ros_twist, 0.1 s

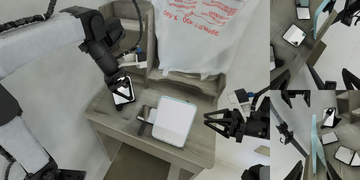R 189 -209 148, 28 95 -17, 87 -32 -38, 41. L 240 63 219, -17 -48 -86, -90 -28 34, 92. Camera -87 -4 555, 70 9 -71, 8 -100 -4

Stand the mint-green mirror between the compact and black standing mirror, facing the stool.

right_twist: {linear: {x: 0.014, y: 0.024, z: -0.009}, angular: {x: -0.04, y: -0.04, z: 0.00}}
right_gripper: {position: 0.040}
left_twist: {linear: {x: 0.005, y: -0.003, z: 0.000}, angular: {x: -0.03, y: 0.00, z: 0.05}}
left_gripper: {position: 0.093}
